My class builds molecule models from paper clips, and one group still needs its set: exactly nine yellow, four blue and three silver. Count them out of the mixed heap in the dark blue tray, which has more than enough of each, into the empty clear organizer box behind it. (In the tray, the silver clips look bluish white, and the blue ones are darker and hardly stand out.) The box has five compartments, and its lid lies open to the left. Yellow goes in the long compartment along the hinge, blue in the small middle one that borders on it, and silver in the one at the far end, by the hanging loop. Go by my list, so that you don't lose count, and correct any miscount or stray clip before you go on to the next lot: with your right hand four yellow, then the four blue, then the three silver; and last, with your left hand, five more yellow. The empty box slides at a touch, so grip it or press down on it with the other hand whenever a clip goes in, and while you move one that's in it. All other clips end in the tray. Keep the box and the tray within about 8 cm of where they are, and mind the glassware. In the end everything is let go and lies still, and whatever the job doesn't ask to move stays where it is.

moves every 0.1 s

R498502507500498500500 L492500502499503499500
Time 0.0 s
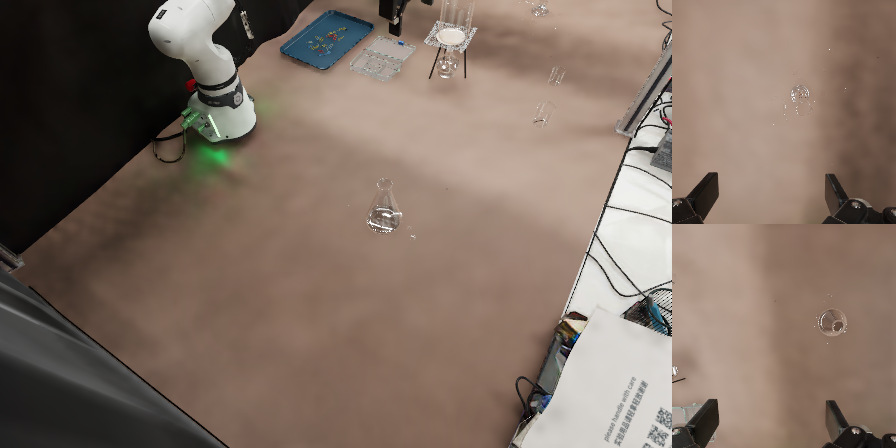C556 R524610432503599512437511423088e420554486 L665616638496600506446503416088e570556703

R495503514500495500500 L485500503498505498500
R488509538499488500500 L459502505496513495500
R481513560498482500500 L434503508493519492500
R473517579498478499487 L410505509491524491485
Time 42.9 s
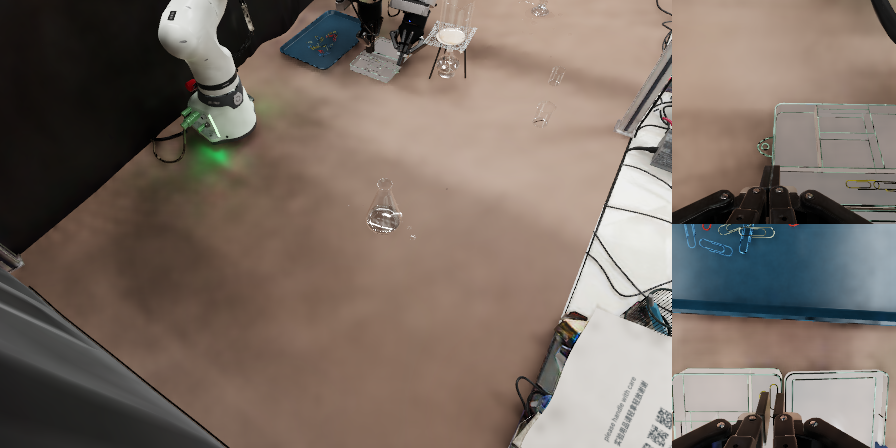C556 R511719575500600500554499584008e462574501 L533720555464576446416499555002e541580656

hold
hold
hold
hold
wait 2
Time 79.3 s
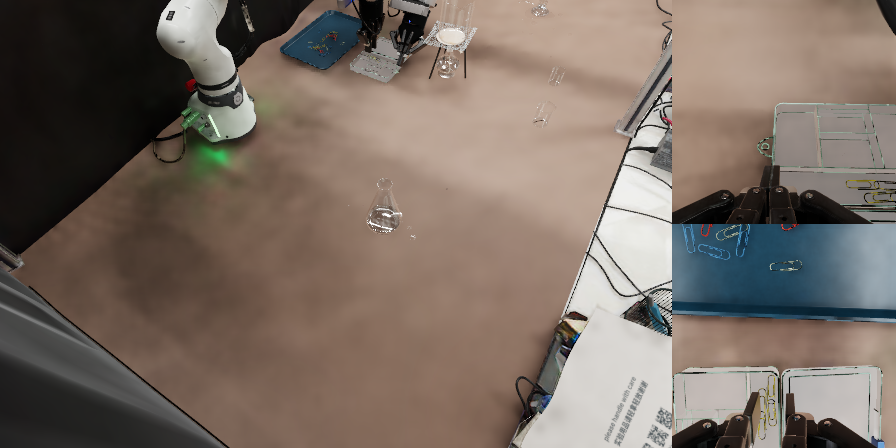C556 R511717576498600502558499581024e461574501 L533720555464576446416499555002e541580656

R460481535498537499500
R444484549497547498500
R436487555497551498500
R435492556497554497500
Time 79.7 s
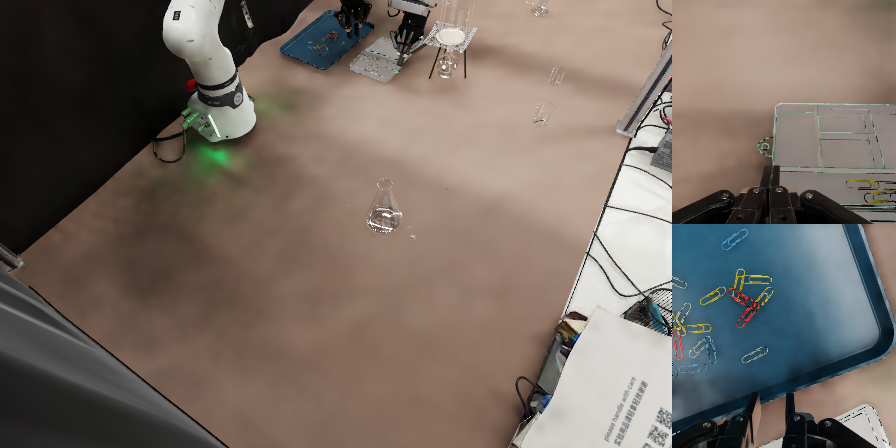C556 R494714593497600501588502548024e457572510 L533720555464576446416499555002e541580656

R438496554498555497500
R444503552499555497500
R447508551500555497500
R460515544500548497500
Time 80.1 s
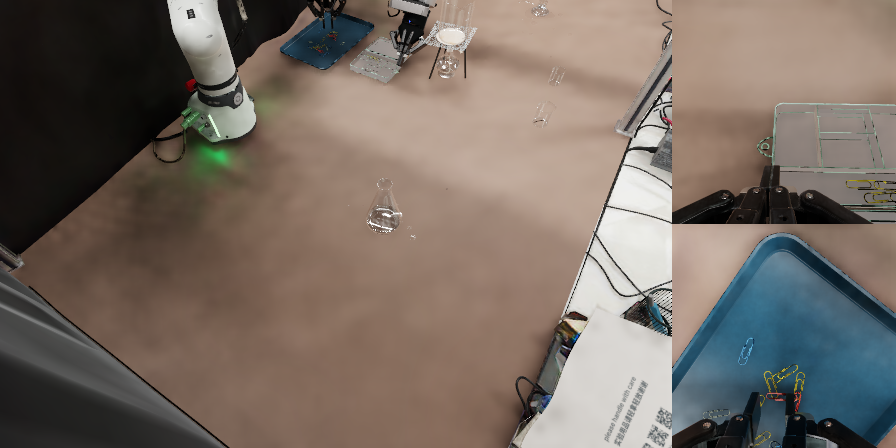C556 R473715609499600499600501495024e450571524 L533720555464576446416499555002e541580656

R470520537501542498500
R485521524501529499500
R496521514502520500500
R504517507502512500500
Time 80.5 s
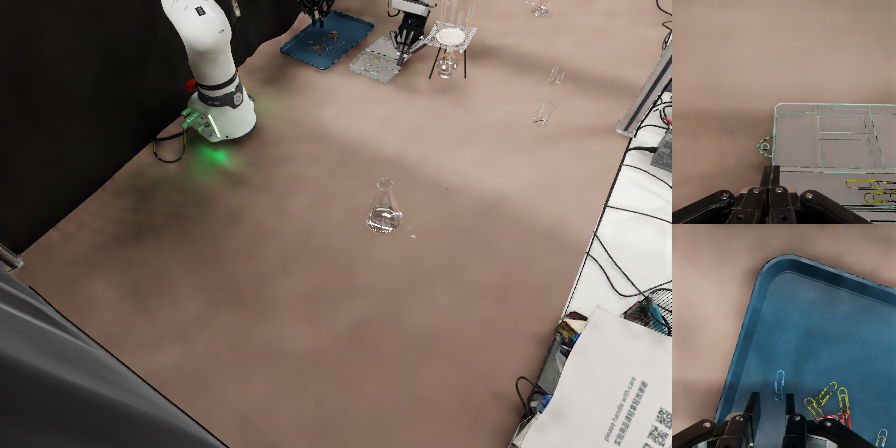C556 R465719616500600498595499468024e446573532 L533720555464576446416499555002e541580656

R506512504502508500500
R505508504502505500500
R503506504502504500500
R502505504502503500500
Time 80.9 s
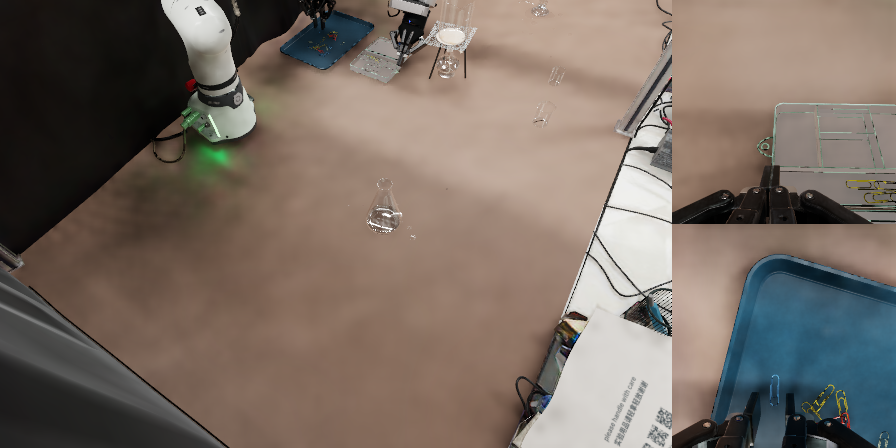C556 R466720616500600498594499465024e447574533 L533720555464576446416499555002e541580656

R502506504502503500500
R502506503502503500500
R502505502
R501503501
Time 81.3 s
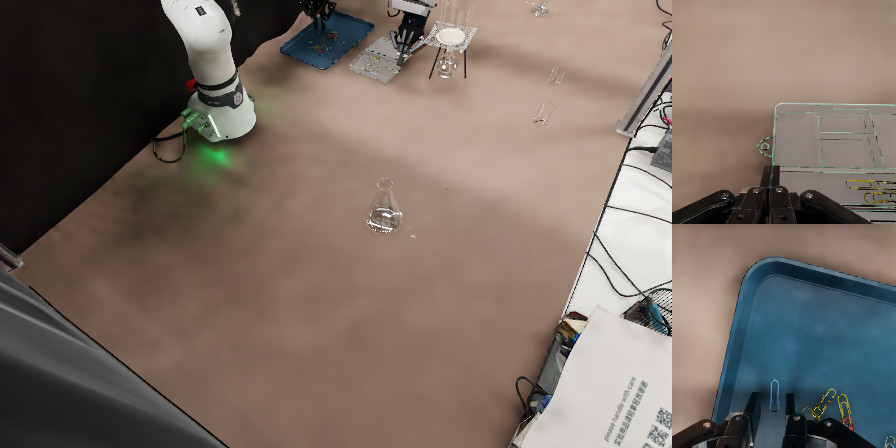C556 R467721617499600500593501462024e448575533 L533720555464576446416499555002e541580656

hold
hold
hold
R501499499
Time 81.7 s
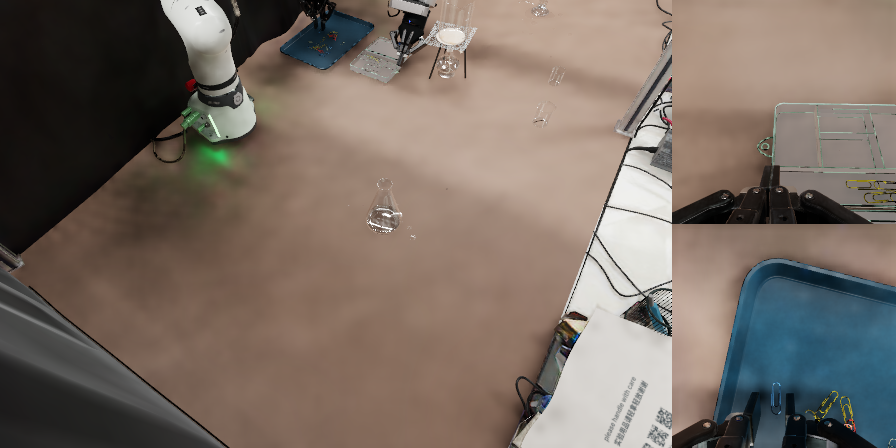C556 R466722617499600500593501462024e448575533 L533720555464576446416499555002e541580656

R501499499
R501499498
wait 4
R500501499
R500503499
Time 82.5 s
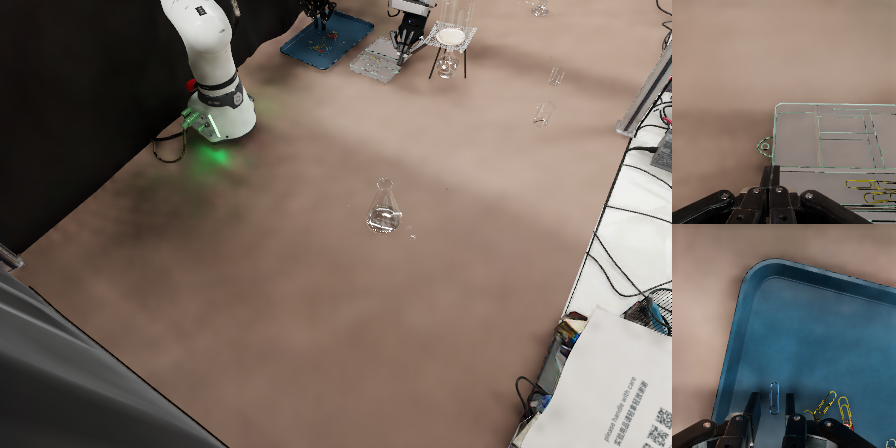C556 R467722617500600500593500463024e448575533 L533720555464576446416499555002e541580656

R500504499
R499506499
R499506500
R498506500
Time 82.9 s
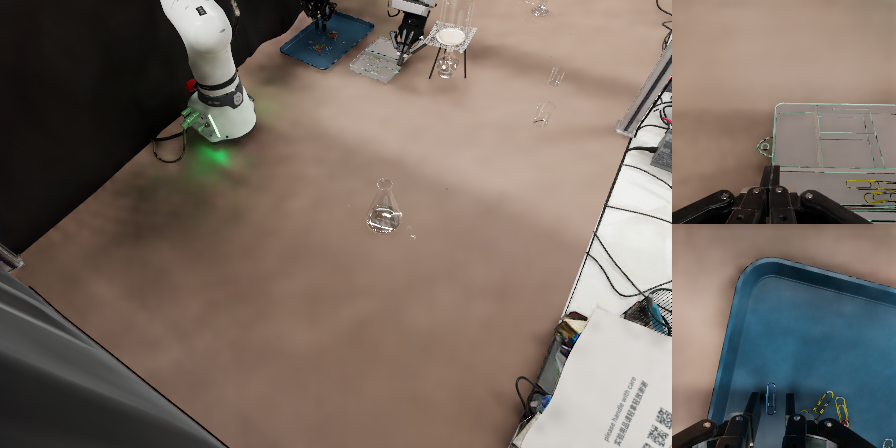C556 R467722617501600500593499463024e448575533 L533720555464576446416499555002e541580656

R498506500
R498506501
R497505501
R497505501
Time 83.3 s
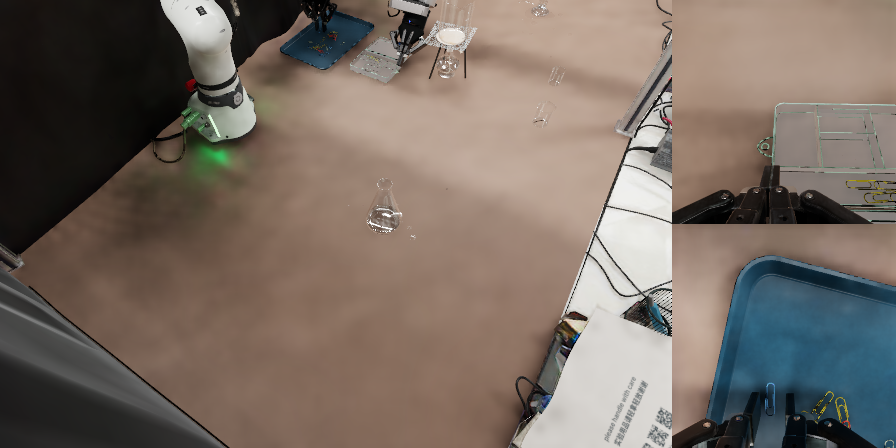C556 R467723616501600500593499463024e448576534 L533720555464576446416499555002e541580656

R497504501
R498504501
R498504501
R499503500
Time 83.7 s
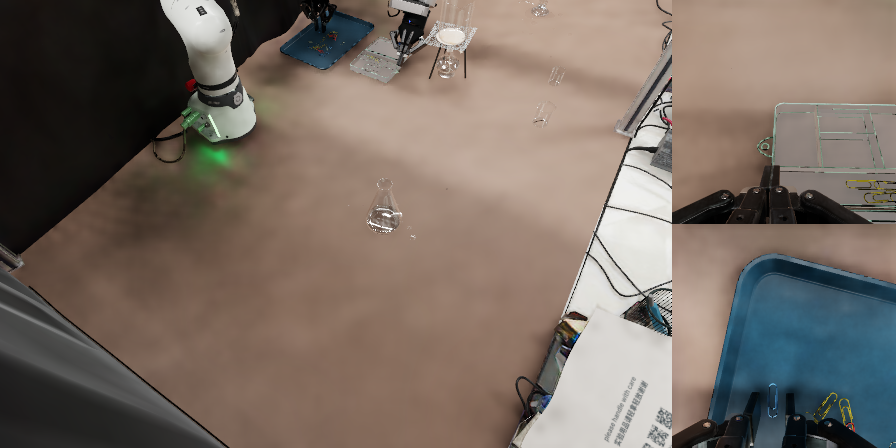C556 R467723616500600500593500463024e448576534 L533720555464576446416499555002e541580656

hold
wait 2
R500501501
R500502501
R500502501500500500483
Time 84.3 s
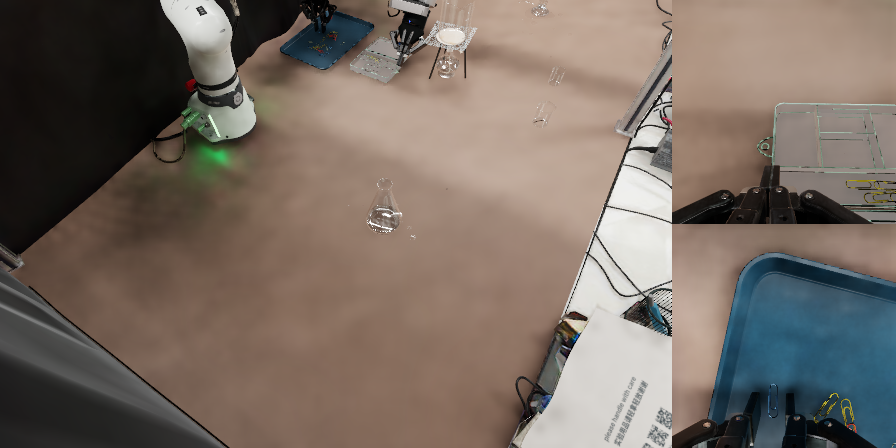C556 R467724616500600500593500463024e449576534 L533720555464576446416499555002e541580656

R500502501500500500483
R500502500500500500483
R499503500
R499503500
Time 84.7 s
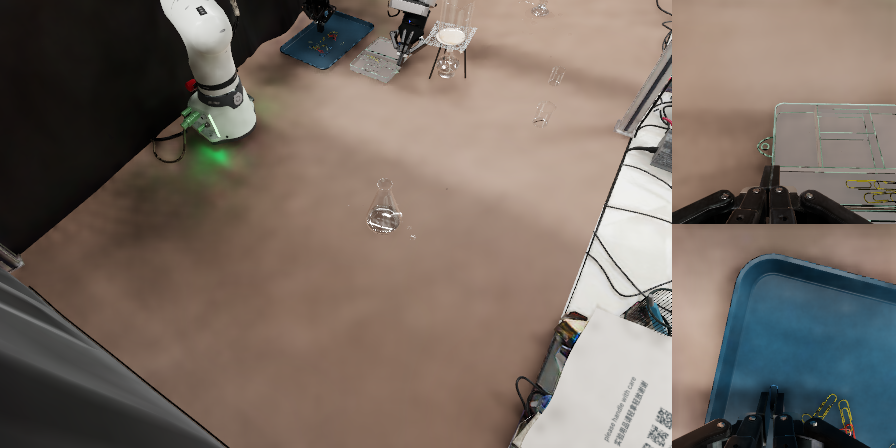C556 R467724617500600500593500463007e449576534 L533720555464576446416499555002e541580656

R499503500
R499500500
R499497500
R499491500
R499485500
R501479497499496500500
R504474493499492500500
R520468471499479500500
R535464450499467500500
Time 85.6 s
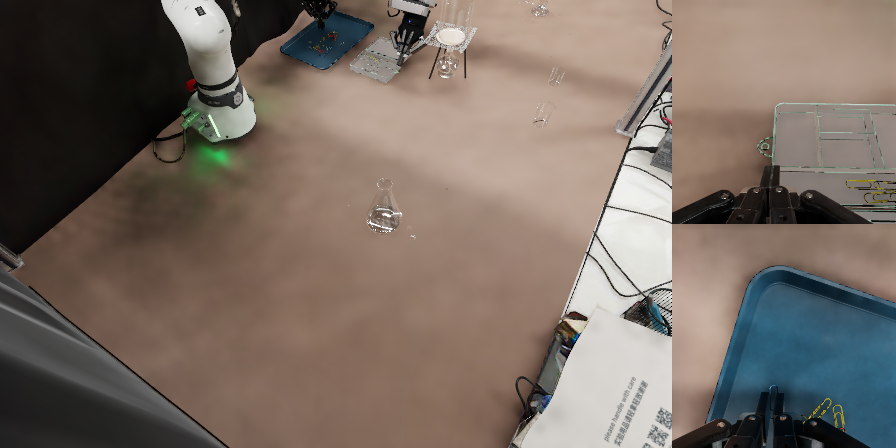C556 R470720617501600502597500474007e449575531 L533720555464576446416499555002e541580656

R548466430498459500500
R552470417498455501500
R550476413497453501500
R546481414497452501500
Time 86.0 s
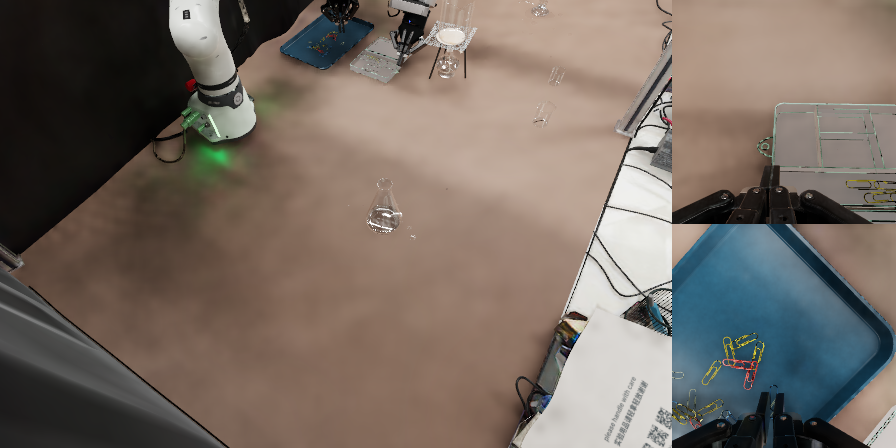C556 R489714597501600502598499519007e452570516 L533720555464576446416499555002e541580656

R543485417498452500500
R542488419498452500500
R542492422498454500500
R542495424498455500500
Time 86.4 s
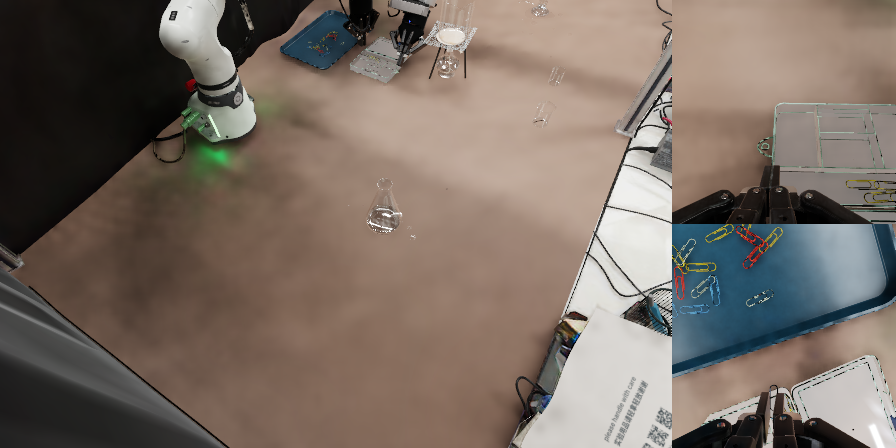C556 R506714575500600502578498562007e455569503 L533720555464576446416499555002e541580656

R535500435497463500500
R528506447498470500500
R514508469498480501500
R505509485499487502500
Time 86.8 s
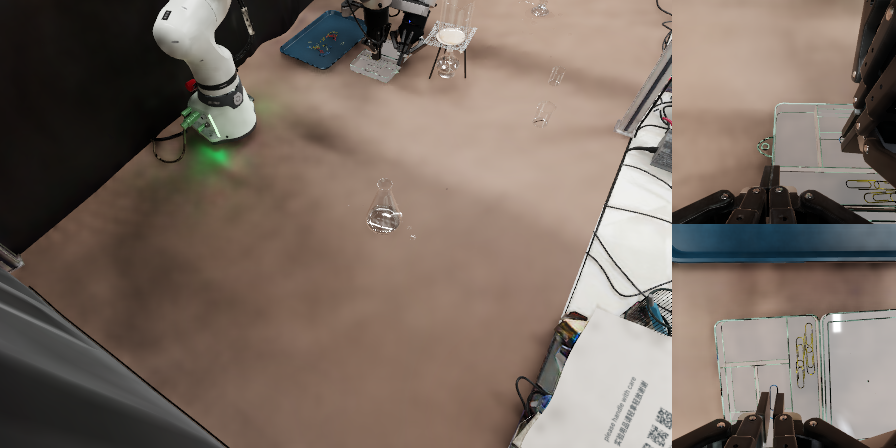C556 R516716559501600501559499581007e457570495 L533720555464576446416499555002e541580656

R501507495499492502500
R501506499500495501500
R502504498499496501500
R502504498499497500500
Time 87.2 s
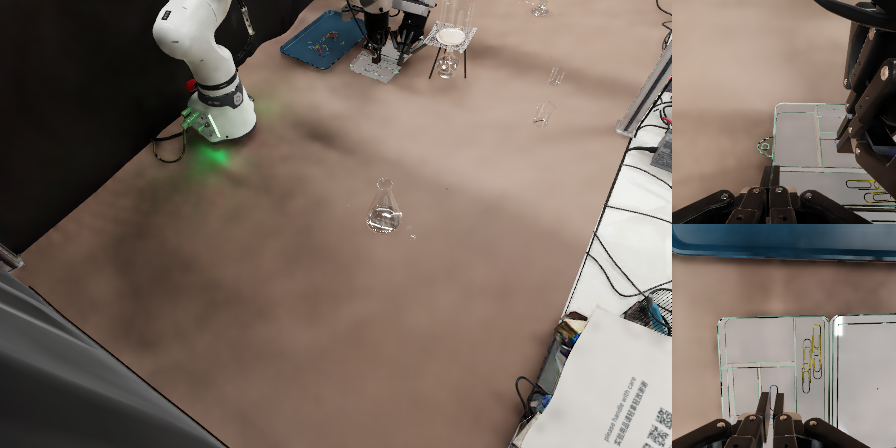C556 R516718559500600501556499583007e459571494 L533720555464576446416499555002e541580656

R502502499499497500500
R502500500
R503498500
R503498500
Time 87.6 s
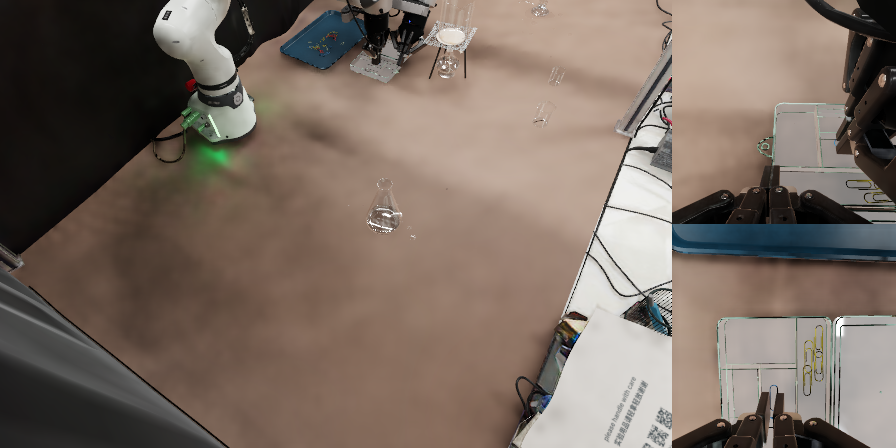C556 R516719559500600500555500583007e459572495 L533720555464576446416499555002e541580656

R503498499
R502498499
R501499498
hold
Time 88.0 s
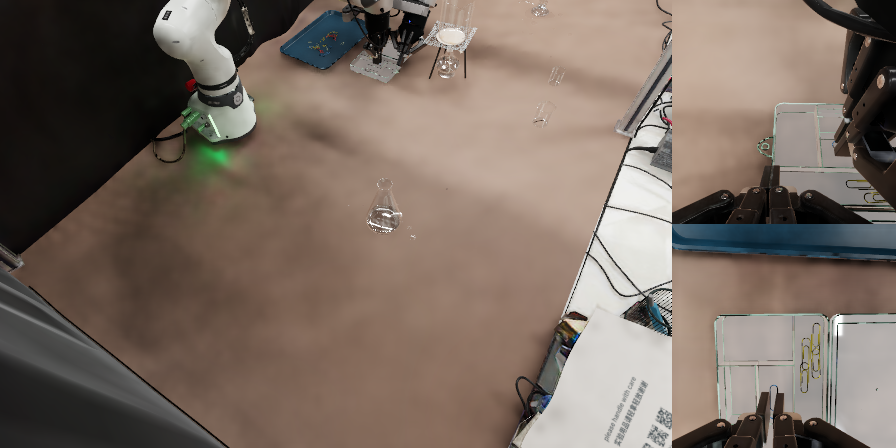C556 R516719559501600500555499584007e459572495 L533720555464576446416499555002e541580656

R500499498
hold
hold
hold
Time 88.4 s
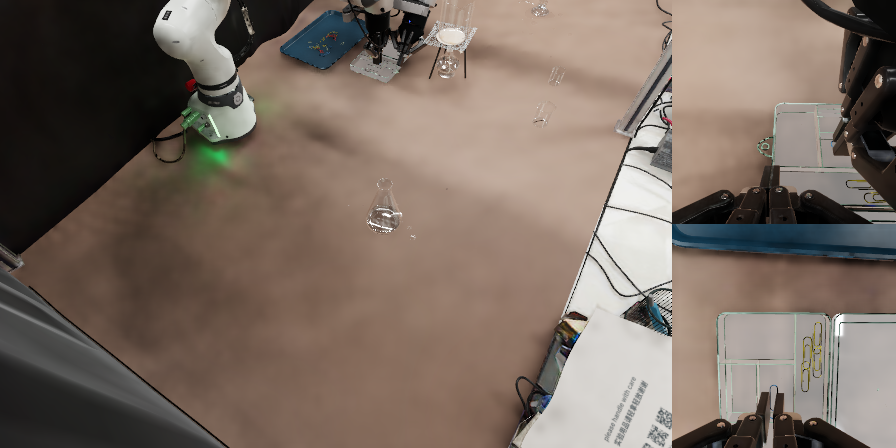C556 R516719559500600500554500584007e459572495 L533720555464576446416499555002e541580656

hold
hold
hold
R499499500501500500513
